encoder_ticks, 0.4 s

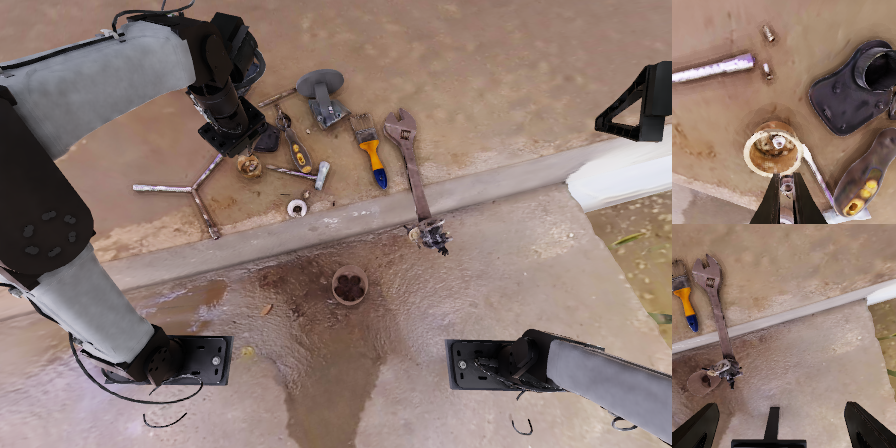R joints -13 77 98 -84 -6 -11, 273 -345 531, 45 1 -89, -1 -100 -1, 90. L joints -17 115 93 -62 -5 -65, 391 193 312, 12 4 -99, 74 -67 6, 10. Camera 44 2 786, 37 1 -93, 2 -100 -1
1899,2927,3161,1087,1975,1920,90,1852,3352,3108,1338,1997,1308,10

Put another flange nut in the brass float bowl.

1899,2927,3161,1087,1975,1920,91,1858,3428,3106,1329,1991,1309,7
